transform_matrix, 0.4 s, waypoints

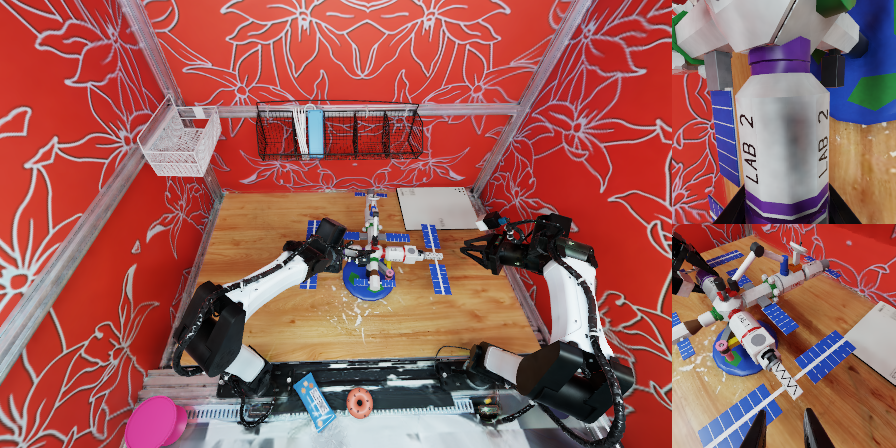R 262 -275 262, 57 65 -51, 75 -66 -1, 26. L 329 73 152, 59 -30 -75, -76 10 -64, 48. Camera -148 96 863, 64 -2 -77, -3 -100 1
right matrix: 0.340 0.747 0.571 0.262 0.375 -0.664 0.647 -0.275 0.863 -0.005 -0.506 0.262; gripper: 0.026
left matrix: -0.261 -0.764 0.590 0.329 -0.950 0.095 -0.297 0.073 0.171 -0.638 -0.751 0.152; gripper: 0.048

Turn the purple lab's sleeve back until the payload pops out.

right matrix: 0.336 0.748 0.572 0.262 0.380 -0.664 0.644 -0.275 0.862 0.001 -0.507 0.262
left matrix: -0.213 -0.915 0.344 0.331 -0.952 0.115 -0.282 0.070 0.218 -0.387 -0.896 0.156; gripper: 0.004
